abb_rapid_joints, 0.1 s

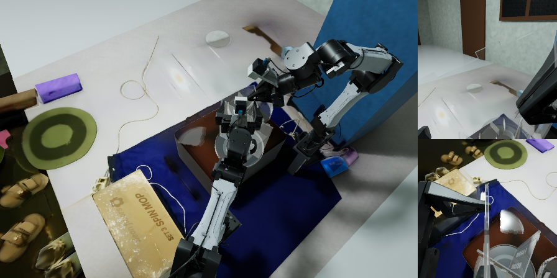R joints 68 78 98 -60 19 15, 182 0 463, 57 55 -61, 70 -72 0, 4. L joints -62 51 36 20 -16 0, 202 29 433, 69 -72 8, -72 -69 2, 94. Camera -99 420 1023, 39 -34 -86, -66 -75 0
T_ROB_R: MoveAbsJ [68.3,77.9,97.9,-59.9,19.2,15.1], vmax, fine, tool0;
T_ROB_R: g_MoveTo 3.7;
T_ROB_L: MoveAbsJ [-61.6,51.3,35.6,20.2,-15.6,-0.4], vmax, fine, tool0;
T_ROB_L: g_MoveTo 94.2;

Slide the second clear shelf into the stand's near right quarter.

T_ROB_R: MoveAbsJ [68.9,77.0,97.1,-60.3,20.5,14.8], vmax, fine, tool0;
T_ROB_R: g_MoveTo 0.0;
T_ROB_L: MoveAbsJ [-63.9,43.9,33.1,14.6,-18.0,0.0], vmax, fine, tool0;
T_ROB_L: g_MoveTo 94.6;
